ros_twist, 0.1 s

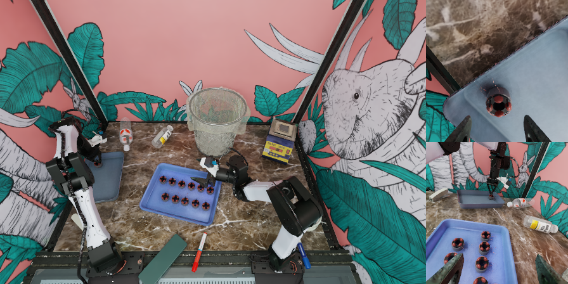R 321 12 169, 29 95 -13, 95 -27 17, 80. L 444 524 58, 5 -4 -100, -45 -89 2, 54. Camera -125 -23 900, 63 -4 -77, -1 -100 4

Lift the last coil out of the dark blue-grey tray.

right_twist: {linear: {x: 0.000, y: 0.000, z: 0.000}, angular: {x: 0.00, y: 0.00, z: 0.00}}
right_gripper: {position: 0.080}
left_twist: {linear: {x: -0.004, y: 0.001, z: -0.016}, angular: {x: 0.00, y: 0.00, z: 0.00}}
left_gripper: {position: 0.054}
